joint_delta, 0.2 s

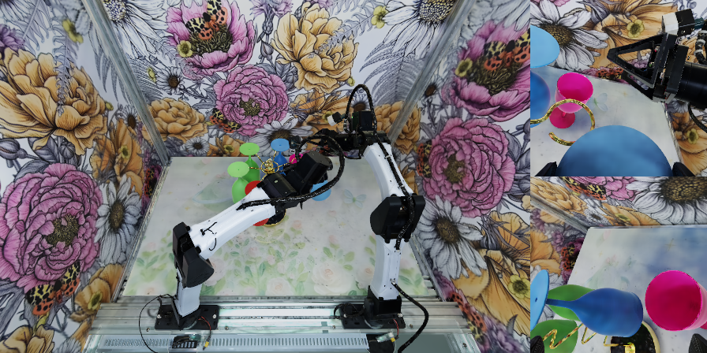R joints 3 125 131 -50 -47 16, 537 -151 296, 46 76 -46, 35 -63 -69, 92. L joints -57 110 117 -37 -35 -45, 365 -89 358, 87 -29 -40, -11 -90 42, 73. Camera -128 50 878, 65 0 -76, 0 -100 0

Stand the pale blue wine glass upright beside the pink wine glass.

R477415428542431590501 L509435415577527426459
